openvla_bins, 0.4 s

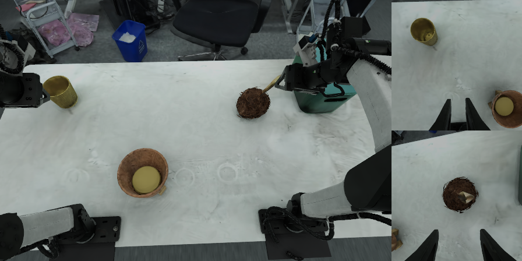R 269 -133 659, -32 4 95, 95 6 32, 56. L -369 -80 528, 0 1 100, 100 -2 0, 19. Camera 728, 1 -47 -89

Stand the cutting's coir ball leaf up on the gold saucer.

128 130 135 129 127 129 149 128 128 128 128 128 128 55
